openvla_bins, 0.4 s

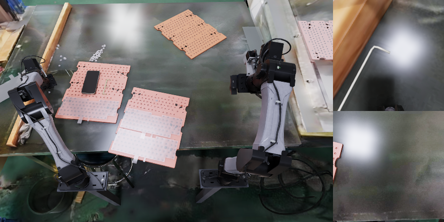R 297 -91 782, -1 5 100, 100 -1 1, 92. L -655 -143 1131, -28 2 96, 87 -42 26, 11. Camera 932, 1 -51 -86

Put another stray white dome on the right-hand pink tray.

128 128 128 128 128 128 255 127 125 124 129 127 128 21
